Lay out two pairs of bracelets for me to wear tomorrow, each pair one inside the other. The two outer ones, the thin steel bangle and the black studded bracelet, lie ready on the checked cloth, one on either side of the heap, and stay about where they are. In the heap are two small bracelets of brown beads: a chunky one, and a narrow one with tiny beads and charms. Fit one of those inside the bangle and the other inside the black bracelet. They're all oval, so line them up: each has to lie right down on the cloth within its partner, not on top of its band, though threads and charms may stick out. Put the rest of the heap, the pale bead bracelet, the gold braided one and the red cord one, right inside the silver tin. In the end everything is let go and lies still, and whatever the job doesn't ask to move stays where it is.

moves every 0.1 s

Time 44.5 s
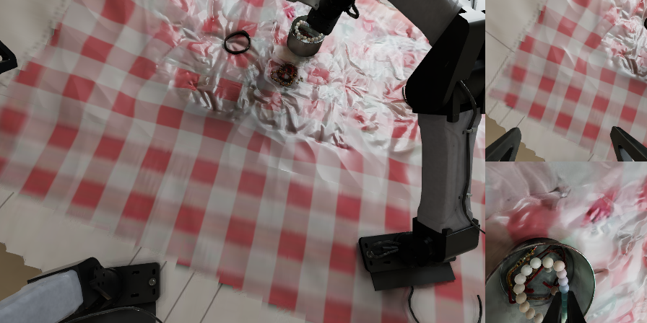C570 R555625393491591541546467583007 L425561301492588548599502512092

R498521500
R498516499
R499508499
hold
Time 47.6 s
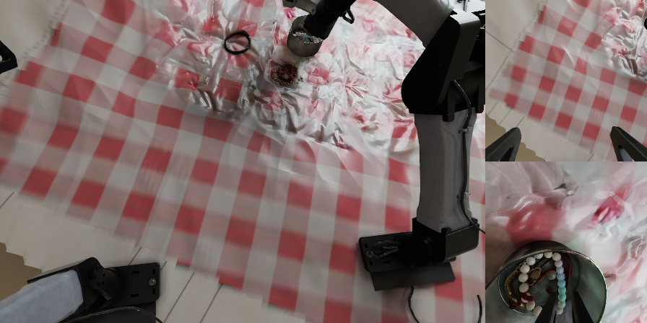C570 R555626393491591540546468583016 L425561301492588548599502512092

R495447485506500504500
R492458476502500504500
R486478461492498506500
R481492451483497509500
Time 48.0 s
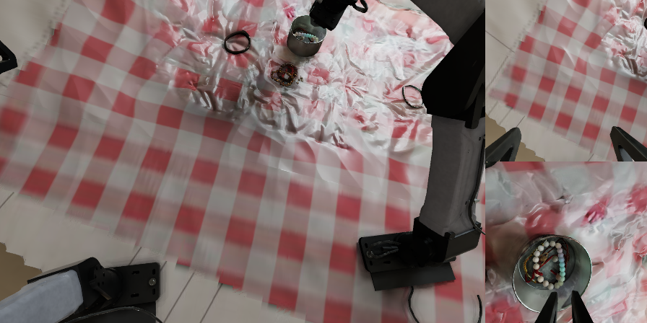C570 R553617387488591540546469583016 L425561301492588548599502512092

R478502440474496513500
R478505433468496514500
R476508430467496515500
R474511430468496514500
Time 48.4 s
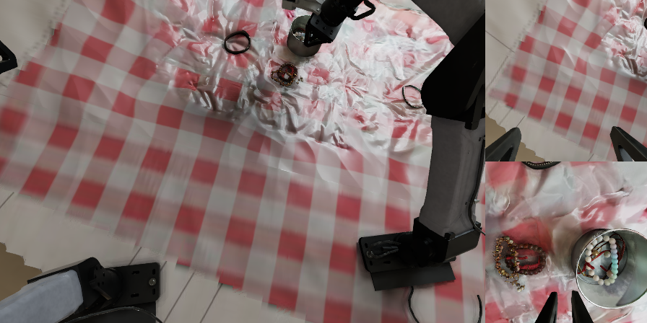C570 R548620372476596516544496590016 L425561301492588548599502512092

R476520445475497511500
R481527459482499507500
R487518474489500505500
R491509485494501504500
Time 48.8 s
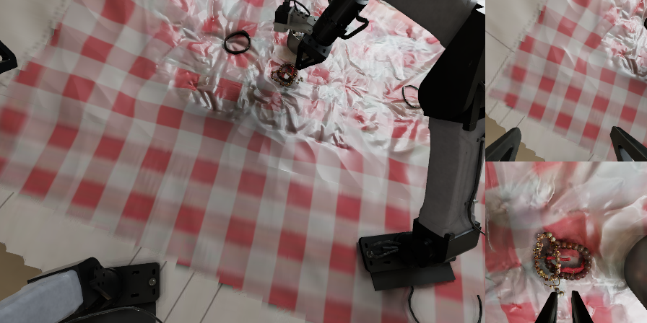C570 R544627361472596498542514590016 L425561301492588548599502512092

R492500493498501504500
R493499495498500503500
R494499495499500503500
R493498495499500503500
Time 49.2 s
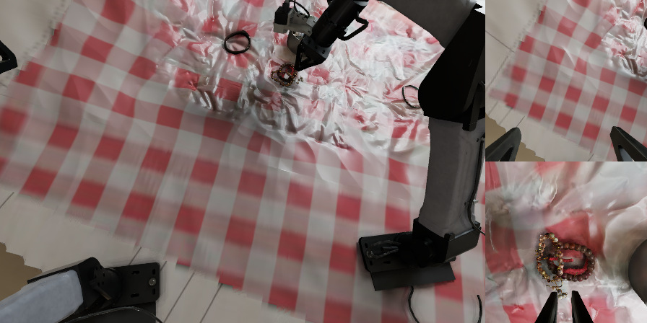C570 R543627361471596497542515589016 L425561301492588548599502512092

R494499496
R495497498
R497495499
R500495500
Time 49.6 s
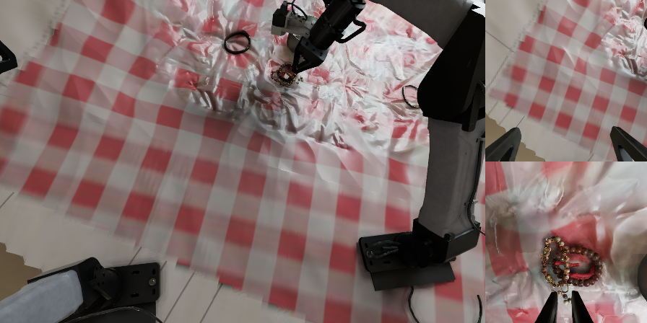C570 R542628360469595496542518589016 L425561301492588548599502512092

R501496500
R501496500
R501495501
R501494501
